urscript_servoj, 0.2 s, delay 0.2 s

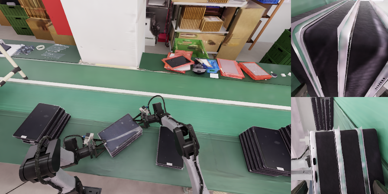R joints 25 147 109 -13 -73 37, 428 71 71, -24 94 -23, 11 -20 -97, 90. L joints 24 96 13 30 75 -38, 255 246 57, 54 -82 -21, 12 -17 98, 92. Camera -42 -14 890, 66 4 -75, 10 -99 3
servoj([0.4416, 2.5673, 1.9079, -0.2264, -1.2727, 0.6486]) # right
rq_move(8) # right
servoj([0.4226, 1.6812, 0.2282, 0.5152, 1.3116, -0.6595]) # left
rq_move(3) # left

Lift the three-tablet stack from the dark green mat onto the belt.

servoj([0.4430, 2.5697, 1.9111, -0.2465, -1.2752, 0.6333]) # right
servoj([0.4184, 1.6689, 0.2262, 0.5522, 1.3389, -0.6742]) # left
rq_move(0) # left
